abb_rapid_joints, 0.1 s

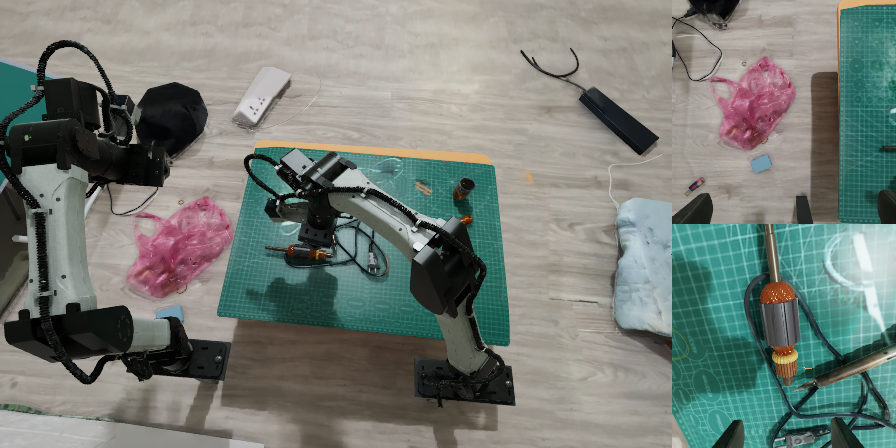R joints 51 121 111 -76 -4 -31, 261 30 119, 1 10 -99, 99 -15 -1, 50. L joints 13 78 99 -84 6 11, 280 358 302, 46 0 -89, 2 -100 1, 94. Camera -133 -30 942, 46 2 -89, 8 -100 2
T_ROB_R: MoveAbsJ [51.0,121.1,111.4,-75.6,-3.6,-30.5], vmax, fine, tool0;
T_ROB_R: g_MoveTo 49.8;
T_ROB_L: MoveAbsJ [13.2,78.0,98.8,-83.6,5.7,10.6], vmax, fine, tool0;
T_ROB_L: g_MoveTo 94.0;

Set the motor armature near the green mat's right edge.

T_ROB_R: MoveAbsJ [53.6,126.9,114.4,-75.0,-2.2,-33.1], vmax, fine, tool0;
T_ROB_R: g_MoveTo 48.8;
